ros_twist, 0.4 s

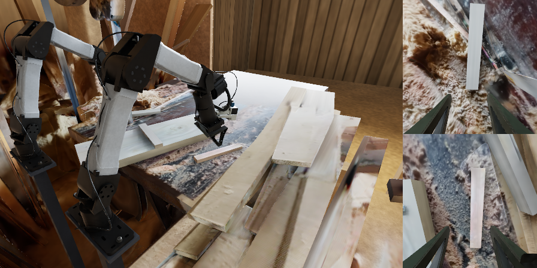R 444 -249 64, 25 -10 -96, -37 -93 0, 72. L 426 293 75, 32 -13 -94, -57 -81 -8, 62. Camera -148 -677 485, 68 56 -48, 63 -77 0

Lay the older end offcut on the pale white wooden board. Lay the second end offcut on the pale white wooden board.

right_twist: {linear: {x: -0.004, y: -0.010, z: -0.002}, angular: {x: 0.00, y: 0.01, z: 0.00}}
right_gripper: {position: 0.073}
left_twist: {linear: {x: 0.004, y: -0.014, z: -0.012}, angular: {x: 0.04, y: 0.04, z: -0.05}}
left_gripper: {position: 0.062}
